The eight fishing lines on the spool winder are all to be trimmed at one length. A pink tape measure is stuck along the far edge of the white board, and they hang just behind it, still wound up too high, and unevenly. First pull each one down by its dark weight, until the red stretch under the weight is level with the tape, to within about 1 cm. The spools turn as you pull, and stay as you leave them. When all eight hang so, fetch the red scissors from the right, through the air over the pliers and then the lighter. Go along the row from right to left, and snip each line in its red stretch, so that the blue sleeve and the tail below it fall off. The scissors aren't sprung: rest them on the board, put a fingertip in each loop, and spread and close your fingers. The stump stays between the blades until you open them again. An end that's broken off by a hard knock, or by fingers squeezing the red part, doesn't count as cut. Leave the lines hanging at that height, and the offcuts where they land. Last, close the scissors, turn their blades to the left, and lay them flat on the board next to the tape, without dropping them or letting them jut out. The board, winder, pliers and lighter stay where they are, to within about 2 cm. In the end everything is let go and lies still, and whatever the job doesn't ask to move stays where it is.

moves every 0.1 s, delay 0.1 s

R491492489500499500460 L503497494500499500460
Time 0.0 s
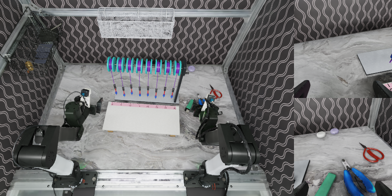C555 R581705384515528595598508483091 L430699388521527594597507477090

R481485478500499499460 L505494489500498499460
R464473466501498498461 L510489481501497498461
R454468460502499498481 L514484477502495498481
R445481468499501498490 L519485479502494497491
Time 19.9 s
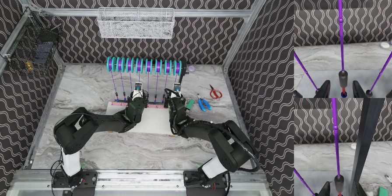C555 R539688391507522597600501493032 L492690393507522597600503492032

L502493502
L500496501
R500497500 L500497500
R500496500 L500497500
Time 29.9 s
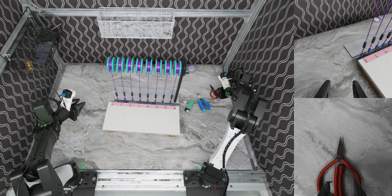C555 R615723413480579558595503530031 L421685371545538581587501451032

R495511500
R495515500
R495518500
R494516499
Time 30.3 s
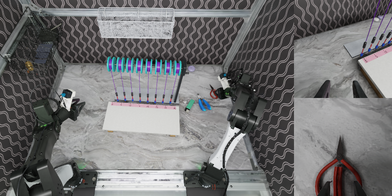C555 R615726413479579557595503530031 L421685371545538581587501451032

R495514498
R495509498
R495506499
R494504499
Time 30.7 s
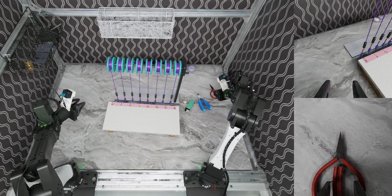C555 R615728413479579557595503530031 L421685371545538581587501451032

R494504499
R494504499
R494504499
R495504499500499500477
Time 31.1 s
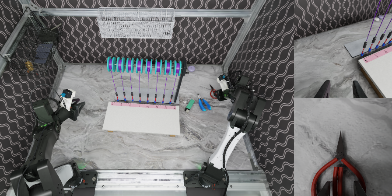C555 R614728413479579558595503530031 L421685371545538581587501451032

R497502500500500500477
R498501499500500500488
R498501499499500500495
R498501499499500500495
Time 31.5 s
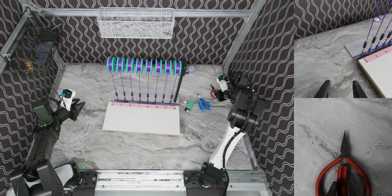C555 R614729413479578558595503531014 L421685371545538581587501451032

R498501498499500500495
R498501498499500500504
R498501498
R499501498
R499501498
R499501498
R499501498
R499501498
R499501498
R499501498
R499501498
R499501498
R499501498
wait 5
R500488499
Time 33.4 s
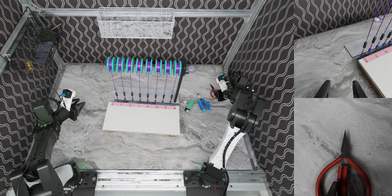C555 R614729413479578558595503531014 L421685371545538581587501451032

R500475499
R495459491499502500500
R492444488502503499500
R485444478506506497500
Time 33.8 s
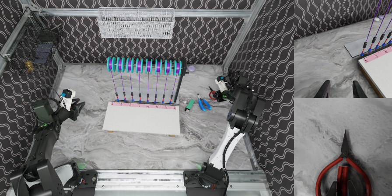C555 R610726407477582551595508531014 L421685371545538581587501451032

R479451471508508497500
R474464466508509497500
R476470471509510496500
R479470475511511495500
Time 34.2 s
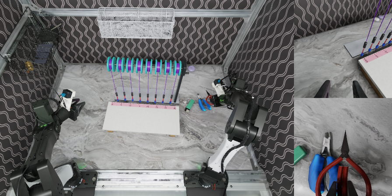C555 R598718392479584549596509526014 L421685371545538581587501451032

R480467477513512495500
R476464486514513495500
R470462495513513496500
R464460516513513497500
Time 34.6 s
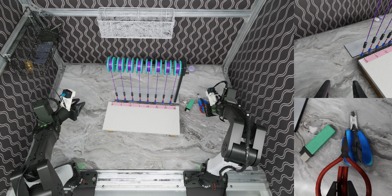C555 R585714376484585550598506520014 L421685371545538581587501451032

R462460532512514498500
R460466529510516499500
R460465523510518499500
R463469507511519499500
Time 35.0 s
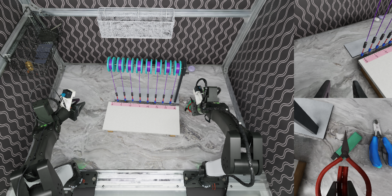C555 R565710376490586551599502515014 L421685371545538581587501451032

R465470494512519500500
R467472486513519501500
R467480479511519502500
R467485478510518502500
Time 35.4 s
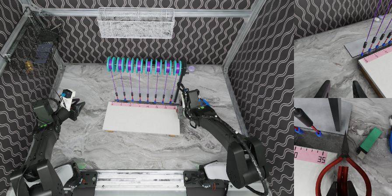C555 R549707366496584554600499508014 L421685371545538581587501451032

R465487478510518502500
R471493493510516503500
R477500507510515504500
R490502518510514505500
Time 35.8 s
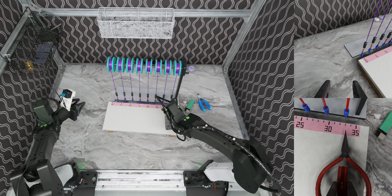C555 R537708356500584554600497504014 L421685371545538581587501451032

R495500521510511505500
R495495520510508506500
R496495518508506505500
R496495517507504504500
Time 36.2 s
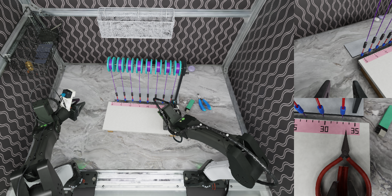C555 R537711357504583556600498496014 L421685371545538581587501451032

R496495515507503503500
R497494515506503503500
R497494514506503503500
R497494514505503503500
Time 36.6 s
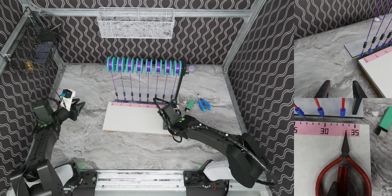C555 R537711358504582557600498495014 L421685371545538581587501451032

R496494512505502503500
R497494510504502502500
R498494508503502502500
R499494506503502502500
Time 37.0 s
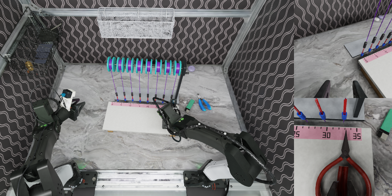C555 R536711359504581559600499494014 L421685371545538581587501451032

R499494505503501502500
R499494504
R498495504
R499495503
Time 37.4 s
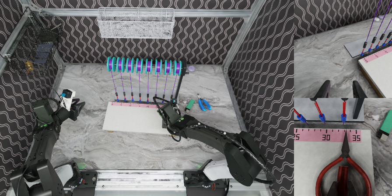C555 R536711360504580559600500494014 L421685371545538581587501451032

R499496502
R499496502
R499496501
R499497501
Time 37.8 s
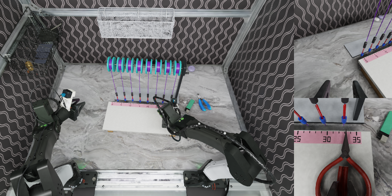C555 R536710361503580560600501493014 L421685371545538581587501451032

R499497501
R499498500
R499498500
hold
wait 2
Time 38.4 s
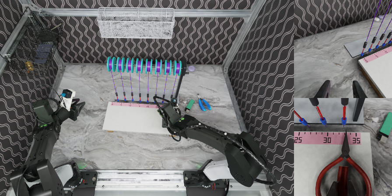C555 R536710361503579561600501493014 L421685371545538581587501451032

hold
R500503500500500499500
R500509500501501499500
R500510499
R501513498
R503516496498500498500
R503519494497500497500
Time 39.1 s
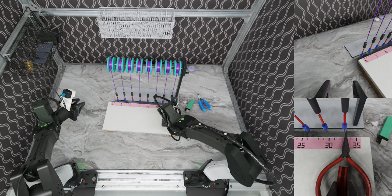C555 R535709362503577564600503492014 L421685371545538581587501451032

R503519498497500497525
R504519501496500497525
R504520502496500498532
R504518502496499498517
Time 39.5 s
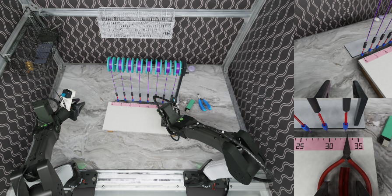C555 R535711364504577564600502491045 L421685371545538581587501451032

R504516505496499498523
R504516507496498498515
R503517510495498498518
R502517512494497498510
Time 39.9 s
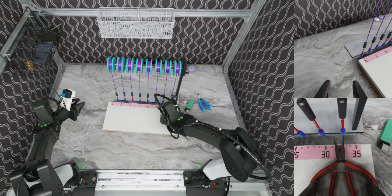C555 R536711368505575566599503489073 L421685371545538581587501451032

R501518512493496498505
R500518509493496498500
R499518506493495498500
R499517504493495499500
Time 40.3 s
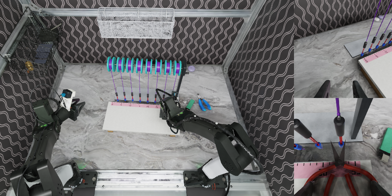C555 R537711374506575566599502489078 L421685371545538581587501451032

R499517500493496499500
R499516499493496499500
R498517499493496499500
R499517501493496499500
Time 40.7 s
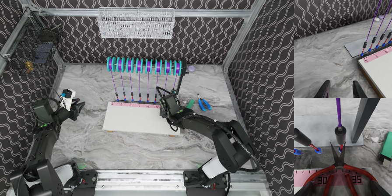C555 R537711376506575566599502489078 L421685371545538581587501451032

R499516502493497499500
R499518500493497499500
R498518497493497500500
R498518494493497500500
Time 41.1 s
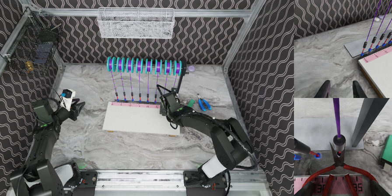C555 R538711379506575566599501489078 L421685371545538581587501451032

R499518493493496500500
R499518493493497500500
R500500500500500500500
hold
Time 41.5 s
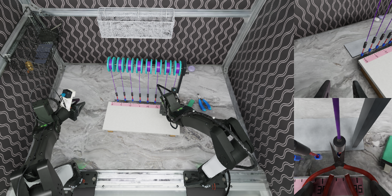C555 R538711379506575566599501490078 L421685371545538581587501451032

hold
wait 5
R500500500500500500460
R500502500500500500460
R500502500500500500460
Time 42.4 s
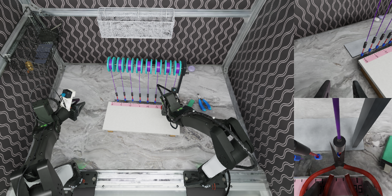C555 R538711379506575566599501489039 L421685371545538581587501451032

R500503499499500500469
R500503499499499500478
R500504498499499500488
R500503498499499500488
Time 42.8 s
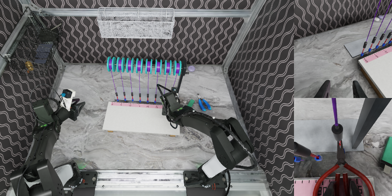C555 R538711379506574567599501489021 L421685371545538581587501451032

R500504498499500500488
R500510496494498500514
R500513494489496499511
R499515487489496499525
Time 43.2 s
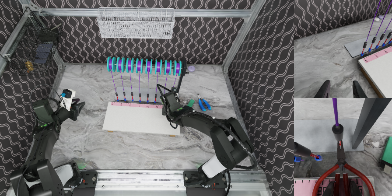C555 R538711379506575566599502490027 L421685371545538581587501451032

R498513480491497499517
R499513467492497499526
R501514456492498498517
R502514453492499498523
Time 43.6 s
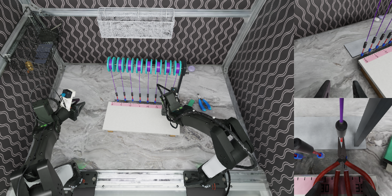C555 R536711377504576565600502492060 L421685371545538581587501451032

R503514458492500498514
R502514469492500497508
R500512476493500496500
R494512482493498496500
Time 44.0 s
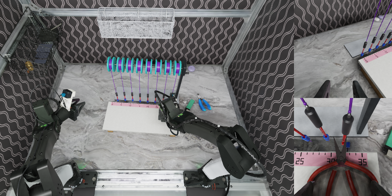C555 R534710369502577564600504493078 L421685371545538581587501451032

R488512486493496496500
R484512490493494496500
R482512495493494497500
R486511496493495497500
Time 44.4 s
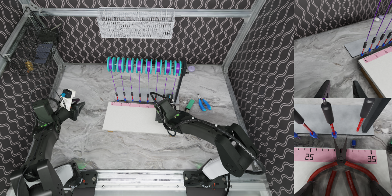C555 R530711369501577564600502496078 L421685371545538581587501451032

R489510497494495498500
R495508501494496498500
R498507506494496498500
R499508511495496498500
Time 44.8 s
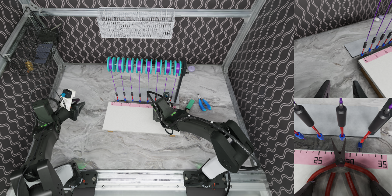C555 R526711371499578563600502499078 L421685371545538581587501451032

R501508512495497498500
R502508510496498498500
R501506508496498498500
R501506504496498499500
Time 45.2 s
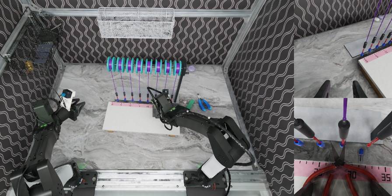C555 R527711375500578562600501499078 L421685371545538581587501451032

R501506504496498499500
R501508504496498499500
R501509506496498499500
R501509507497498499500
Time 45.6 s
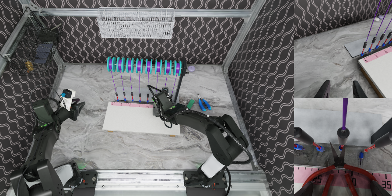C555 R527711378499579562600501500078 L421685371545538581587501451032

R501509504497498499500
R501509501496498499500
R501509498496499499500
R501508498496499499500
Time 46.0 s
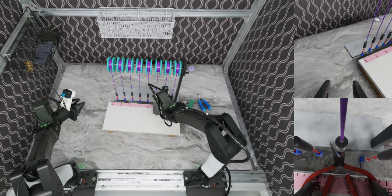C555 R527711379499578562600501500078 L421685371545538581587501451032

R501508497496499499500
R500500500500500500500
hold
hold
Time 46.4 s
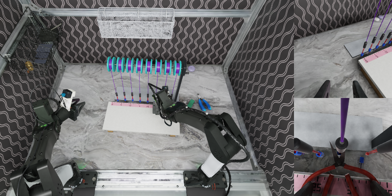C555 R527711380499578562600501500078 L421685371545538581587501451032

hold
hold
hold
hold
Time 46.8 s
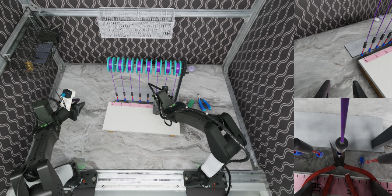C555 R527711380499578562600501500078 L421685371545538581587501451032

hold
hold
hold
hold
